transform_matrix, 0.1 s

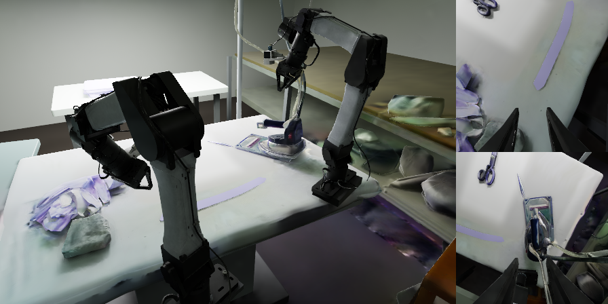R 269 -354 290, 33 4 -94, 10 -100 -1, 44. L 299 232 138, 9 -52 -85, -98 -19 1, 44. Camera -316 541 580, 61 -63 -47, -72 -70 0
right matrix: 0.939 0.098 0.329 0.269 0.091 -0.995 0.037 -0.354 0.331 -0.005 -0.944 0.290; gripper: 0.044
left matrix: 0.164 -0.983 0.088 0.299 -0.835 -0.186 -0.517 0.232 0.525 0.011 -0.851 0.138; gripper: 0.044

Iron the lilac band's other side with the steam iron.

done
